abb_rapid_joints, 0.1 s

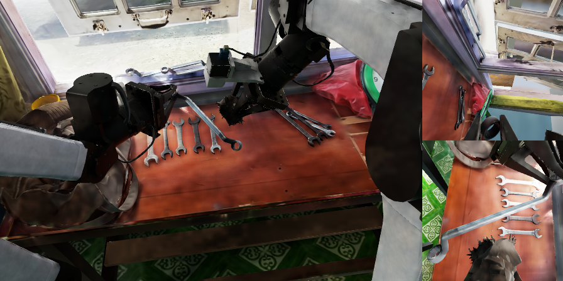R joints 19 111 101 -70 -37 -91, 349 -5 179, -6 61 -79, 93 33 18, 23. L joints -7 83 27 45 18 -89, 398 134 167, 89 -41 -19, 18 -4 98, 20. Camera -63 -49 558, 65 15 -75, 16 -99 -6
T_ROB_R: MoveAbsJ [18.7,111.0,101.1,-70.3,-36.8,-91.3], vmax, fine, tool0;
T_ROB_R: g_MoveTo 23.3;
T_ROB_L: MoveAbsJ [-6.8,83.3,26.9,45.2,17.6,-88.9], vmax, fine, tool0;
T_ROB_L: g_MoveTo 20.2;

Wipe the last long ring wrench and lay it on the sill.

T_ROB_R: MoveAbsJ [15.8,113.8,99.9,-69.8,-38.9,-97.4], vmax, fine, tool0;
T_ROB_R: g_MoveTo 0.0;
T_ROB_L: MoveAbsJ [-6.5,83.3,27.1,44.3,18.7,-88.5], vmax, fine, tool0;
T_ROB_L: g_MoveTo 0.0;
